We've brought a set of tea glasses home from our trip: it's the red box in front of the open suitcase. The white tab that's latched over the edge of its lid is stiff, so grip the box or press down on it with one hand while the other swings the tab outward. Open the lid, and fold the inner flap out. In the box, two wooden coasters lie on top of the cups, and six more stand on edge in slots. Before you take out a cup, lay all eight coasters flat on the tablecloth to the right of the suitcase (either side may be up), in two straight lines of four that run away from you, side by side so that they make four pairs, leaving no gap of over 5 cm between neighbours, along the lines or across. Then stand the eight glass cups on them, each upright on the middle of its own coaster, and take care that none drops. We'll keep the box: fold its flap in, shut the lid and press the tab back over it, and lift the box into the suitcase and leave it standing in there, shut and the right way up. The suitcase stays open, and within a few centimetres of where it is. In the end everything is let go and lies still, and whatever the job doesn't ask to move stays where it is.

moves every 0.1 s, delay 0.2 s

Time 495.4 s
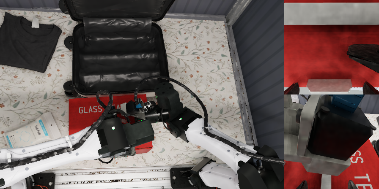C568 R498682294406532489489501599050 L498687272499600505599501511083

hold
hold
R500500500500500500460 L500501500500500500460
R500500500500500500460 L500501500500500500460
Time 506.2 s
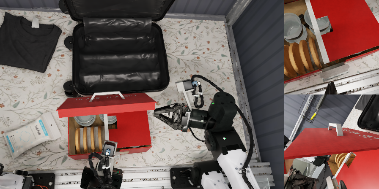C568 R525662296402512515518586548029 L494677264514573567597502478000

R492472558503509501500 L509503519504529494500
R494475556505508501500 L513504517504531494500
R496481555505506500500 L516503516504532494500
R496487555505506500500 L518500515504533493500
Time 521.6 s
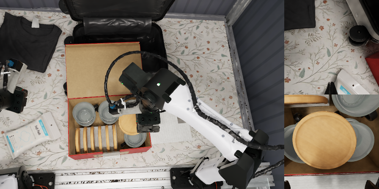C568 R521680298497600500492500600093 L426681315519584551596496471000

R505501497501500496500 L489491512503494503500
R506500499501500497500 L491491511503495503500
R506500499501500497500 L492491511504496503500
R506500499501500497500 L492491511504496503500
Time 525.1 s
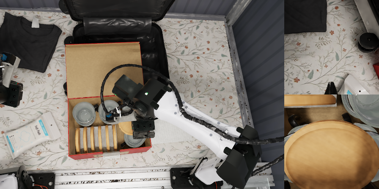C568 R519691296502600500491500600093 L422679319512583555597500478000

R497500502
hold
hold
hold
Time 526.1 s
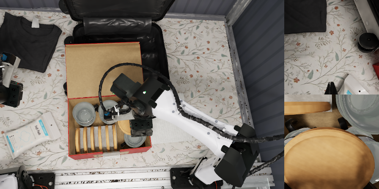C568 R518691297501600501491499600089 L422679319513583555597500478000

R500500500500500500495
R501500500500500500506
R501500500
hold
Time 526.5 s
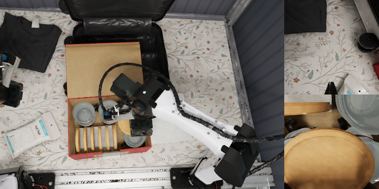C568 R518691297501600501491499600088 L422679319513583555597500478000

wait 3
R501486500
R501472500
R501474499
R504485497
R508499493497500496500
R508501494497500496500
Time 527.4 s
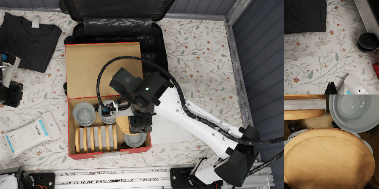C568 R516684298497600503491497600088 L422679319513583554597500478000

R505501496498500497500
R504501497498500498500
R503501498
R501500499
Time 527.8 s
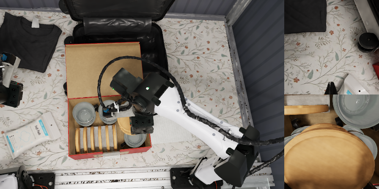C568 R517684297500600501491499600088 L422679319513583554597500478000

hold
hold
hold
hold
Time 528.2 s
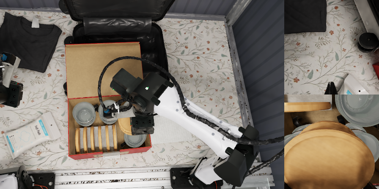C568 R518684297501600500491500600088 L422679319513583554597500478000

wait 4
R505487502500501500500
R509474504500503500500
R522474506500503499500
R536482506499503498500
R547494503498507497500
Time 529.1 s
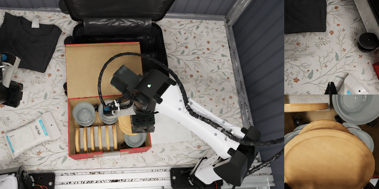C568 R518679298499600501492498600088 L422679319513583554597500478000

R550496502499510499500
R549499501500513499500
R547502502500514499500
R545505503500513499500
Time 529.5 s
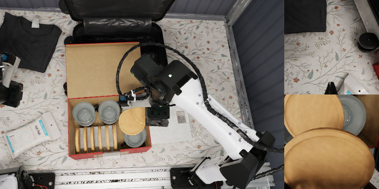C568 R531677302501600500504500600088 L422679319513583554597500478000

R544506504500512499500
R544506504501511500500
R543506505502510500500
R542507506502509500500
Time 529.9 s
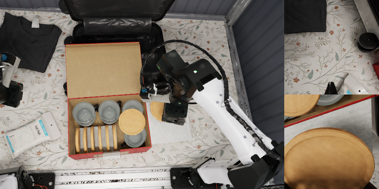C568 R546678304502600498522501598088 L422679319513583554597500478000

R541507507502508500500
R541508508502508500500
R541508507502508500500
R541508507502508500500
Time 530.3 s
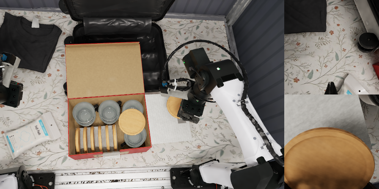C568 R560679307501600498536502593088 L422679319513583554597500478000

R541508507502507500500
R541508507502508499500
R541510507502508499500
R540512507501509499500
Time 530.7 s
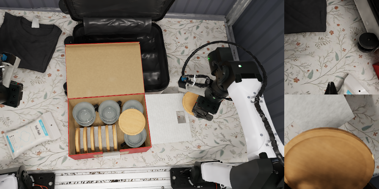C568 R574681309500600498549501587088 L422679319513583554597500478000

R541515508500510499500
R540517508500513499500
R540518508500515499500
R539520508501510499500
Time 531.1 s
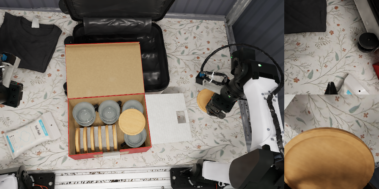C568 R588683312500600499561501579088 L422679319513583554597500478000

R538523508501505499500
R534529508
R529535506501497499500
R521541504501495499500
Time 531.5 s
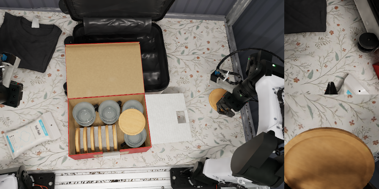C568 R601689314500600499572501570088 L422679319513583554597500478000

R515544503501495499500
R510545503502495498500
R509543504502496498500
R507533504503497498500
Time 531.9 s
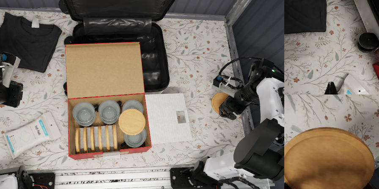C568 R607701314499600497570503571088 L422679319513583554597500478000

R507527504503497498500
R505524503503498498500
R503523501
R502522500
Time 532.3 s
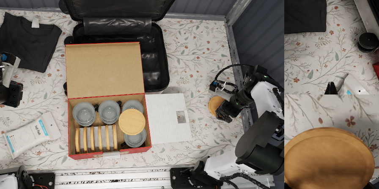C568 R608711315499600499569502572088 L422679319513583554597500478000

R502518499
R502515499
R501514498
R500514497
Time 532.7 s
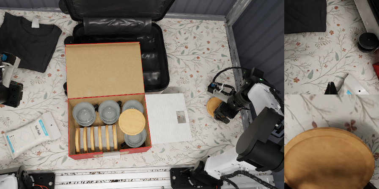C568 R609716316500600500569500573088 L422679319513583554597500478000

R500515496
R499514496
R500511496
R500509496
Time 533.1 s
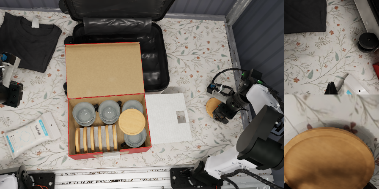C568 R609718316500600500569500573088 L422679319513583554597500478000

R499507495
R499506495
R499506494
R499506494
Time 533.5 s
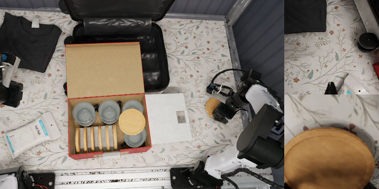C568 R609719316500600501568499573088 L422679319513583554597500478000

R499505495
R500503497
hold
hold
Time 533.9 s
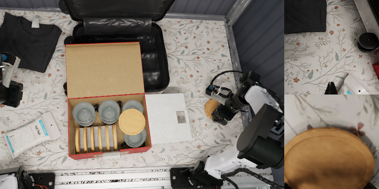C568 R609721315500600500568500573088 L422679319513583554597500478000

hold
hold
R499500499499500500514
R499500499499500500505
hold
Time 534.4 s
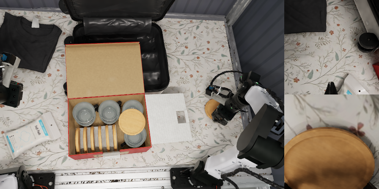C568 R609721315500600500568500573089 L422679319513583554597500478000

hold
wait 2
R502490497
R504480495
R501466495
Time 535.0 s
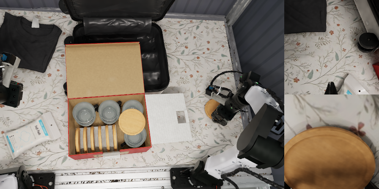C568 R609721315500600500568500573092 L422679319513583554597500478000

R499454498
R487451498503497499500
R476455495503494500500
R466462492501493501500
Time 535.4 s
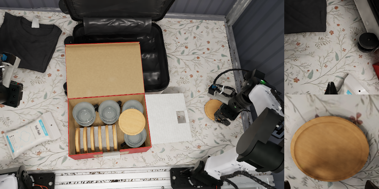C568 R609714314500600499568501573092 L422679319513583554597500478000

R462464492501492501500
R463465493501494501500
R463464494502495501500
R464464494503495502500
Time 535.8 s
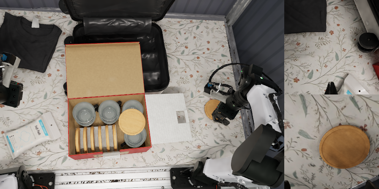C568 R600703311500600499562500579092 L422679319513583554597500478000

R463464493503496502500
R463464493503496502500
R461464493503496502500
R461465493502496503500
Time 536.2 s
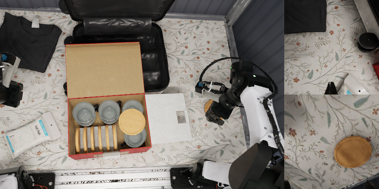C568 R589694310500600501555499584092 L422679319513583554597500478000

R461466492502496503500
R461468491502496503500
R460469490503496503500
R460471490503496503500
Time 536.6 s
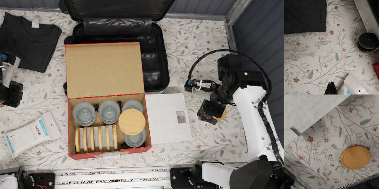C568 R577685308500600502548499588092 L422679319513583554597500478000

R459472490503495503500
R458475490503494503500
R457478490502493503500
R456484490501492502500
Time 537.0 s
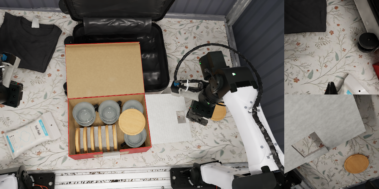C568 R565678306499600503539498592092 L422679319513583554597500478000

R456488491500491501500
R456496492499489501500
R457500493500489500500
R458505494501488500500
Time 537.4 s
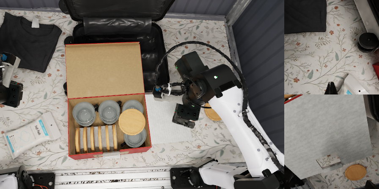C568 R550675302499600503526498597092 L422679319513583554597500478000

R457508496501487501500
R459509499502488502500
R462508502503489502500
R467505503504491503500
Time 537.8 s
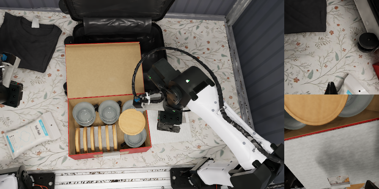C568 R538679298502600498510502599092 L422679319513583554597500478000

R476500504504495504500
R479499505504496504500
R480498504504496504500
R479499503503495503500
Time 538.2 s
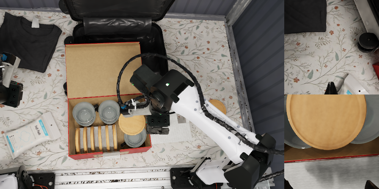C568 R530682297503600497500503600092 L422679319513583554597500478000

R481499503503496503500
R483498504503496503500
R484497503503496503500
R484497503503496504500
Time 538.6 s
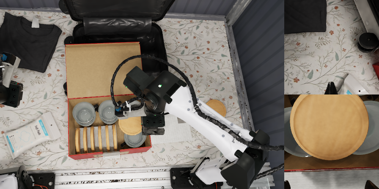C568 R527684296503600497496503600093 L422679319513583554597500478000

R483498503503496504500
R486497503503497504500
R488496503503498503500
R490495504503498503500
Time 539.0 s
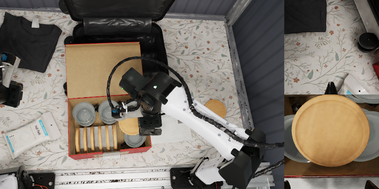C568 R524685296504600498493503600093 L422679319513583554597500478000

R491494504503498503500
R492494504503499503500
R492494503502499504500
R493495503502499503500
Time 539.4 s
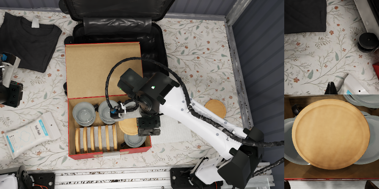C568 R523685296504600498492502600093 L422679319513583554597500478000

R495497502
R497498500
hold
hold
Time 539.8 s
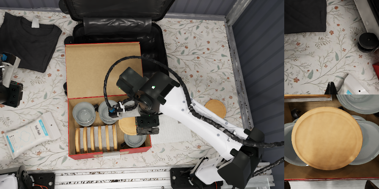C568 R522684297501600500492500600093 L422679319513583554597500478000

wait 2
R500510500
R500519500
R501521499
R502521499
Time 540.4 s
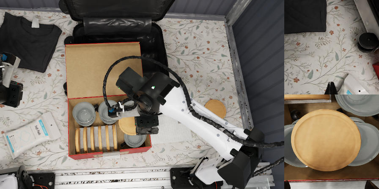C568 R521685297501600500491500600093 L422679319513583554597500478000

R500518500
R500515500
R501511499
R501509499
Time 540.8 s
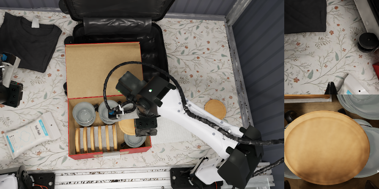C568 R521691297501600500491500600093 L422679319513583554597500478000

R501507498
R500506497
R497505497
R495504497
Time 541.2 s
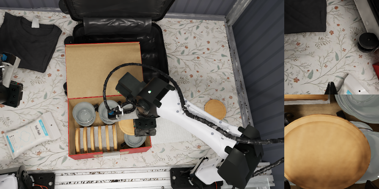C568 R521692298500600501491499600093 L422679319513583554597500478000

R497504498
R495503499
R494501500
R494501500
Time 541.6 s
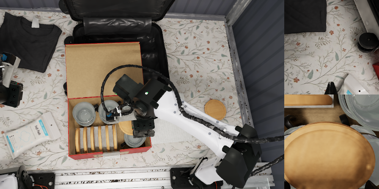C568 R519693297501600501489500599093 L422679319513583554597500478000

R497501500
hold
hold
hold
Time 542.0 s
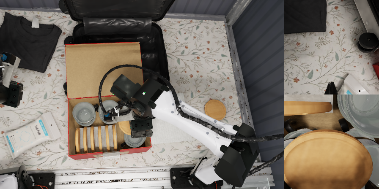C568 R518693297500600501489499599093 L422679319513583554597500478000

R500501500499502499495
R500501500499501499495
R501501499499501499492
R502501498500500500492
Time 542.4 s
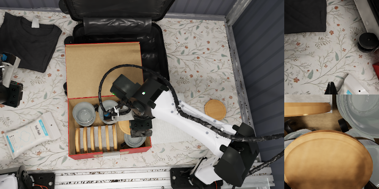C568 R518693297500600501490499600090 L422679319513583554597500478000

R502501498500500500495
R502501498500500500495
R502501498500500499506
R502501498
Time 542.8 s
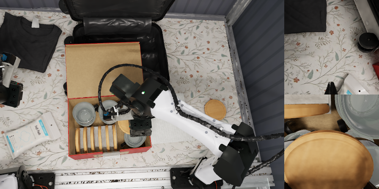C568 R517693297500600501491499600089 L422679319513583554597500478000

R502501498
R502501499
R502501499
R502501498
R502487498
R502473499
R501473499
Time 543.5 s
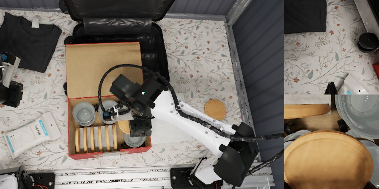C568 R517693297501600501491499600089 L422679319513583554597500478000

R498478502
R500490501
R500493501
R498493502
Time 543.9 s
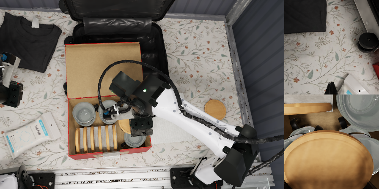C568 R518688296502600500491500600089 L422679319513583554597500478000

R497493503
R497494503
R498496503
R499498502
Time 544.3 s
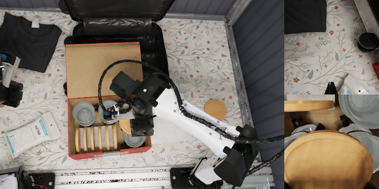C568 R518687296502600500491501600089 L422679319513583554597500478000

hold
hold
hold
hold
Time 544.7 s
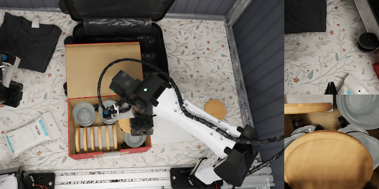C568 R518686296501600500491500600089 L422679319513583554597500478000

hold
R507492507500502501500
R513483514500504501500
R525482516500505501500
R535486515499505500500
R541492508499509499500
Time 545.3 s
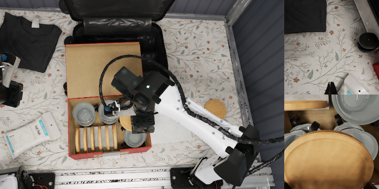C568 R519683299500600501494499600089 L422679319513583554597500478000

R543494504499514499500
R544498502498517499500
R544500503498519499500
R544502504498519499500
